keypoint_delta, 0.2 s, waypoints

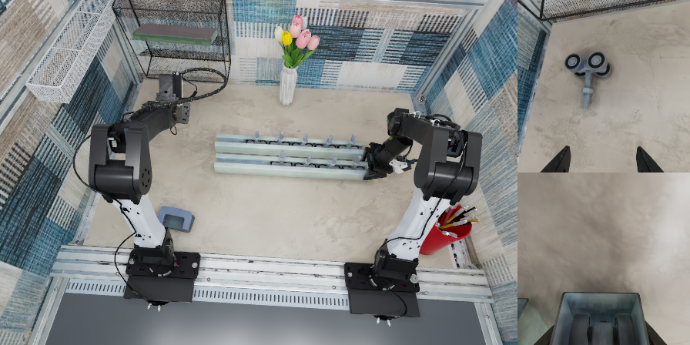R 374 852 515, -26 97 1, -6 -1 -100, 55. L -269 746 677, -22 70 68, 96 28 2, 49. Camera 877, 1 86 51, 100 -2 0

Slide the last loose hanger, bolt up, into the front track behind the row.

R499504500502500490504500510 L445520522521523467512525485
